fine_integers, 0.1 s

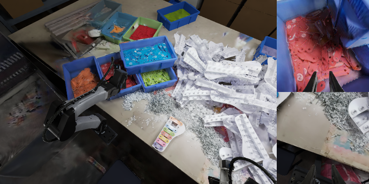R 161 -290 146, 36 16 -92, 40 -91 0, 29. L 292 411 123, 56 50 -66, 66 -75 -2, 23. Camera -8 -3 823, 39 32 -87, 64 -77 0
16121,-29029,14612,-29298,-6170,-6021,2874,29200,41113,12336,-24484,-9119,-11038,2250

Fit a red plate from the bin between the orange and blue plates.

16130,-29010,14624,-29294,-6176,-6026,2824,29320,40086,11688,-26785,-5415,-11614,1594
